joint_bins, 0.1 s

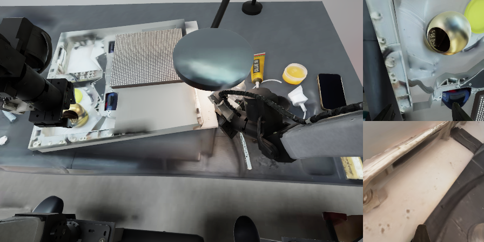R joints 31 110 41 34 -8 -21, 372 -59 21, 62 54 -58, 75 -63 21, 0. L joints 2 83 67 -64 -5 -93, 281 336 140, 17 9 -98, 98 10 18, 63. Camera 50 9 549, 47 8 -88, 7 -100 -5

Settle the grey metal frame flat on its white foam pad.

131 127 126 131 133 130 0 128 128 128 128 127 127 173
